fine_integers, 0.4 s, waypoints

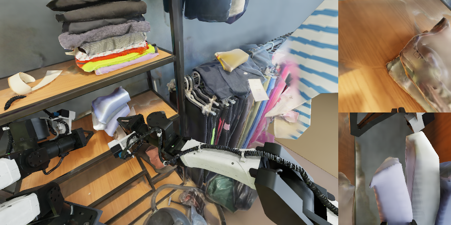R 288 309 137, 28 96 8, -4 -7 100, 19. L 256 455 83, 84 -1 -54, 19 -93 32, 2. Camera -4 25 477, 71 23 -67, 21 -97 -11
28794,30931,13703,2624,19813,21345,1930,25572,45525,8329,25574,4757,13919,174

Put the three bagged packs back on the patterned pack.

29030,31023,8882,2806,20533,20796,0,25573,45518,8329,25571,4733,13919,112
